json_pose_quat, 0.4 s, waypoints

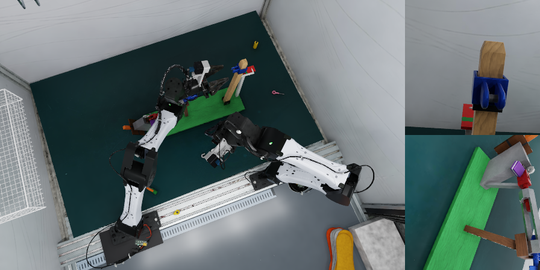R 205 -91 211, 43 58 -69, 62 36 69, 43. L 388 -203 274, 0 -99 16, -100 2 9, 51. Camera 9 12 1093, 23 -8 -97, -34 -94 0
{"right": {"position": [0.205, -0.091, 0.211], "rotation": [0.067, 0.412, 0.822, 0.388], "gripper": 0.043}, "left": {"position": [0.388, -0.203, 0.274], "rotation": [0.564, 0.479, -0.437, 0.511], "gripper": 0.051}}

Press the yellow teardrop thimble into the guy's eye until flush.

{"right": {"position": [0.175, -0.053, 0.194], "rotation": [0.020, 0.443, 0.831, 0.335]}, "left": {"position": [0.381, -0.192, 0.312], "rotation": [0.564, 0.451, -0.439, 0.535], "gripper": 0.052}}
